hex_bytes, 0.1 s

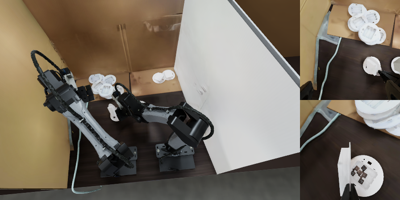R -200 823 385, -67 67 32, 65 32 70, 2. L -321 609 357, -19 82 54, 94 0 33, 93. Camera 923, -2 88 48, 100 3 0

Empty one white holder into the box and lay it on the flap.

7F981F7F983583E8D5FFF800800800800800800000
